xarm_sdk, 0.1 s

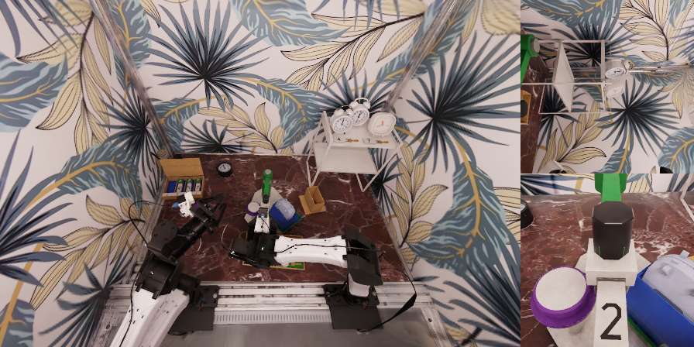R 234 34 173, 91 -9 -41, -10 -100 1, 55. L 214 171 348, 78 -62 0, 0 0 100, 56. Camera -94 68 887, 62 -3 -79, -1 -100 3
right.set_servo_cartesian([233.9, 33.7, 172.9, 178.2, -65.7, -3.9])
right.set_gripper_position(520)
left.set_servo_cartesian([213.8, 171.3, 348.0, 89.9, -0.3, 51.4])
left.set_gripper_position(524)

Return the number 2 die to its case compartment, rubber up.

right.set_servo_cartesian([237.7, 33.1, 171.1, 180.2, -64.8, -6.3])
right.set_gripper_position(509)
left.set_servo_cartesian([213.8, 171.3, 348.1, 89.8, -0.3, 51.4])
left.set_gripper_position(529)
